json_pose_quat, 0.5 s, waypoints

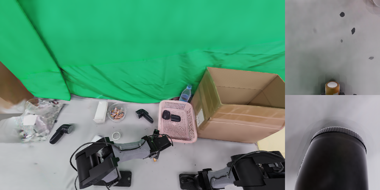R 50 -508 43, 21 -13 -97, -60 -80 -2, 57. L 153 25 15, 27 -7 -96, -32 -95 -2, 14. Camera -66 78 817, 63 1 -78, 4 -100 1
{"right": {"position": [0.050, -0.508, 0.043], "rotation": [0.028, 0.940, -0.318, 0.120], "gripper": 0.057}, "left": {"position": [0.153, 0.025, 0.015], "rotation": [0.014, 0.977, -0.160, 0.142], "gripper": 0.014}}

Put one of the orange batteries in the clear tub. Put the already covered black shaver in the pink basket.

{"right": {"position": [0.050, -0.509, 0.079], "rotation": [0.027, 0.940, -0.318, 0.119], "gripper": 0.051}, "left": {"position": [0.165, 0.035, 0.047], "rotation": [0.013, 0.976, -0.171, 0.133], "gripper": 0.008}}
